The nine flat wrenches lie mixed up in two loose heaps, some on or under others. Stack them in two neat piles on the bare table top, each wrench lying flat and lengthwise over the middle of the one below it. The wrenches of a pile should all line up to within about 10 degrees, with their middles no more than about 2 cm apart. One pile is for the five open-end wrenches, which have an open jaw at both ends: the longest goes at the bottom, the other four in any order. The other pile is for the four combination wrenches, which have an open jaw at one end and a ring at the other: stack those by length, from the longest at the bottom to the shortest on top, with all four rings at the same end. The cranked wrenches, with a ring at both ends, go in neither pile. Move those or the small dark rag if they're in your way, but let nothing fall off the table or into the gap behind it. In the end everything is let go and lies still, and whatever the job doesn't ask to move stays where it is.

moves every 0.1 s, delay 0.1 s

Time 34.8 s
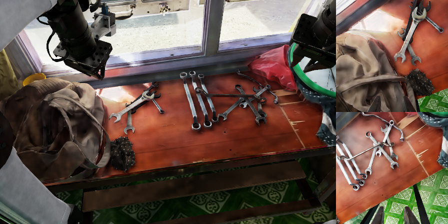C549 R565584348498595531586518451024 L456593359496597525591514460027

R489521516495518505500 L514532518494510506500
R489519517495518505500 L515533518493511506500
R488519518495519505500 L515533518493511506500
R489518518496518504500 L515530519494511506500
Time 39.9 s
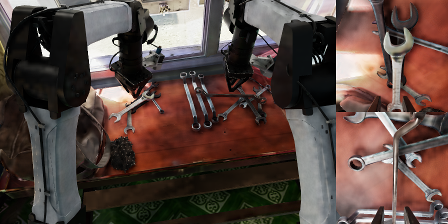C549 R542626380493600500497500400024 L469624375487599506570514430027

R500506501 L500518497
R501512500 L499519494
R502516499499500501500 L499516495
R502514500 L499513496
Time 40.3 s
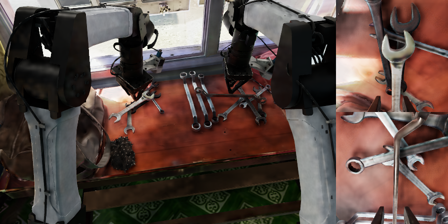C549 R542630379494600499497498400024 L469628375487599506570514430027

R501510503 L499512496
R501509501 L499509495
R501506500 L499508495
R501503500 L499507494
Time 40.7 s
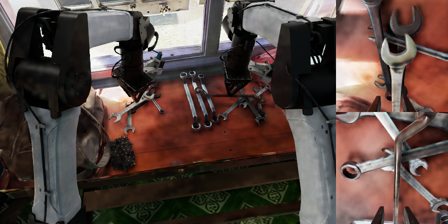C549 R542631380493600500497500400024 L470629376487599507570514430027

R501503499 L499506494
R501506499 L499509494
R501509498 L498512493497500501500
R501509498 L499512494
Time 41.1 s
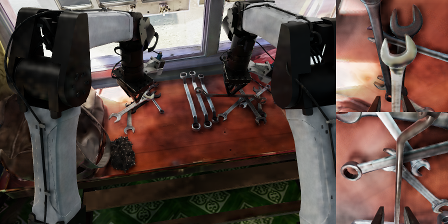C549 R542632380493600500497500400024 L469630375487599507570514430027

R501509499 L499511496
R501509500 L499511497
R501508499 L499509496
R501506499 L499507496
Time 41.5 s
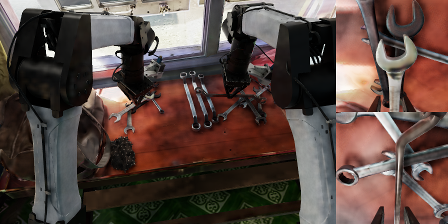C549 R542635380493600500497500400024 L469633375487599506570514430027

R501503500 L499505496
R501503500 L499503497
R501503499 L499503496
R501503499 L499503496
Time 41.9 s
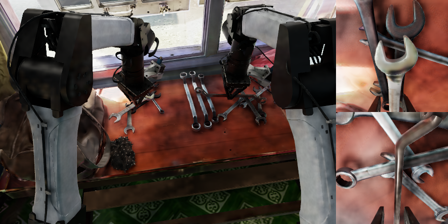C549 R542635380493600500497500400024 L469633375487599506570514430027

R500503499 L499503496
R500502498 L500502498
R499502498
R499502498
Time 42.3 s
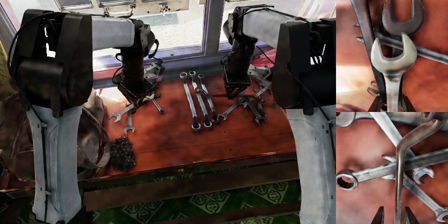C549 R543635380493600500497500400024 L469634374486599505570513430027

R499502499
hold
hold
hold
R500501499500500500476 L500500500500500500472
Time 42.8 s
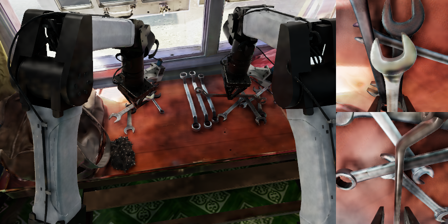C549 R542635380492600500497500400024 L469634374486599505570513429027

R500501499500500500476 L500499500500500500472
R500501500500500500491 L500499500500500500487
R500500500500500500495 L500499500500500500487
R500500500500500500495 L500499500500500500487
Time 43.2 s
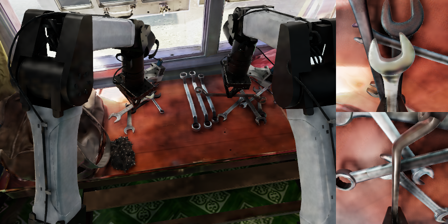C549 R542635380492600500497500400006 L469634374486599505570513429013

R500500500500500500495
R500487500 L500486500
R500474500 L500473500
R500463500 L502463499
R500457501 L504457498
R504465496 L510464490501498498490
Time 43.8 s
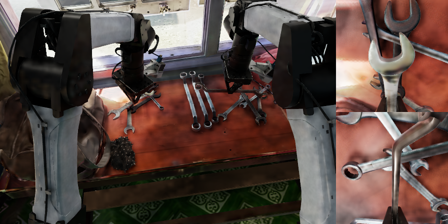C549 R542628381492600502497502400006 L470628375486599504569513429013

R507475490 L515470482500497497490
R518486481498493499495 L521475477501496495490
R527488478500485498495 L524476476502495494490
R535486474503480498495 L525480475502494494490
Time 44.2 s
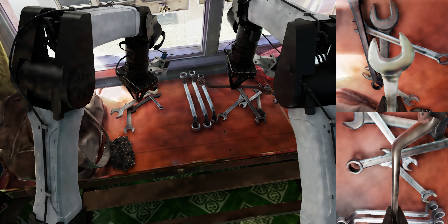C549 R546627375493600494501494400006 L475625369487599502570511430013

R537479480507477498495 L524483476502494493490
R529476490510480499500 L518485482502495494490
R529480492510479498495 L518486483502494494490
R530487489509477498495 L520485485503494493490
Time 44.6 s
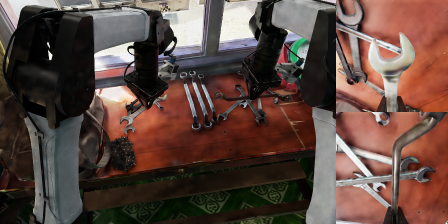C549 R556625367493600494517495402006 L481625363489599500573508432013

R527491489507480497495 L518486486503495494490
R531491488507480497495 L520489485503495493490
R533491489508478497495 L521493485503495493490
R529490490508480497495 L519493487503495493490
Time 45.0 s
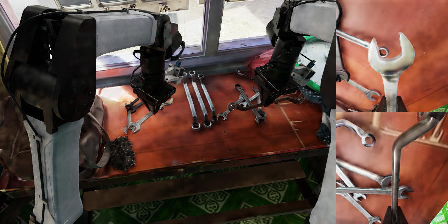C549 R565627360493600493535496406006 L486625358491600498575505434013

R528494491508478496495 L519495489503495493490
R526499494508476496495 L519496491504495492490
R518498498507480497495 L514493495504495493490
R513500504507486497495 L510499498504496493490
